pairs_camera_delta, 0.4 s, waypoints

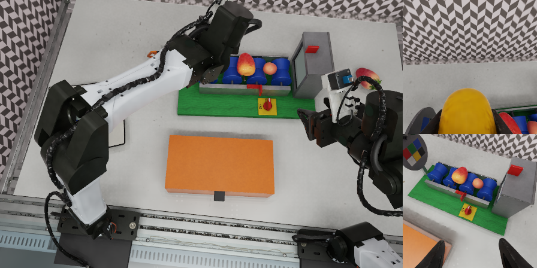R 249 -58 637, -30 -49 82, 93 -35 13, 62. L 43 -268 696, 9 -67 73, 99 13 0, 47. Camera 799, 1 -33 -94

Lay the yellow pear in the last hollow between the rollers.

R: position x=+0 y=+0 z=+0 grip=+1 | L: position x=+15 y=+39 z=+74 rotation rx=+5.5 ry=+1.0 rz=-5.9 grip=-45
